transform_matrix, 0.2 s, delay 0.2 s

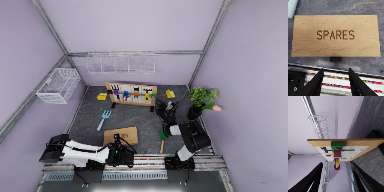R 393 -165 176, 91 41 0, 0 1 -100, 66. L 80 101 70, 50 6 -87, 13 -99 0, 57. Camera -120 -66 886, 63 0 -77, -1 -100 -1
right matrix: 0.414 0.001 0.910 0.393 -0.910 0.006 0.414 -0.165 -0.005 -1.000 0.003 0.176; gripper: 0.066
left matrix: 0.858 0.130 0.496 0.080 0.113 -0.992 0.064 0.101 0.500 0.001 -0.866 0.070; gripper: 0.057

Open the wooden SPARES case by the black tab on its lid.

left matrix: 0.860 0.129 0.494 0.089 0.110 -0.992 0.067 0.104 0.499 -0.003 -0.867 0.053; gripper: 0.056
